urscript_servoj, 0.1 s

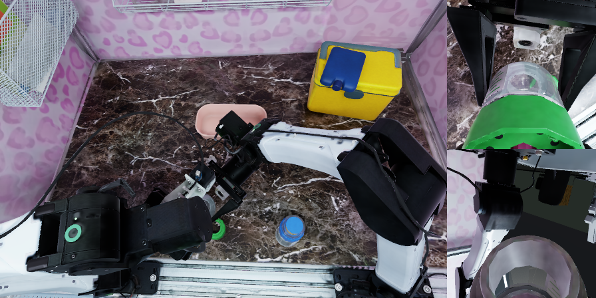R joints 47 116 76 -37 -80 93, 140 90 152, -70 70 -17, -68 -72 -15, 66. L joints -77 64 64 -72 -21 -35, 109 106 205, 40 -18 -90, -59 -80 -11, 68. Camera -4 -8 699, 46 9 -88, 4 -100 -8
servoj([0.8246, 2.0286, 1.3202, -0.6391, -1.3952, 1.6259]) # right
rq_move(75) # right
servoj([-1.3386, 1.1172, 1.1120, -1.2638, -0.3658, -0.6149]) # left
rq_move(69) # left

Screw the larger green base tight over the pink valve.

servoj([0.8240, 2.0286, 1.3202, -0.6391, -1.3942, 1.6292]) # right
rq_move(188) # right
servoj([-1.3402, 1.1063, 1.0867, -1.2505, -0.3689, -0.2544]) # left
rq_move(181) # left
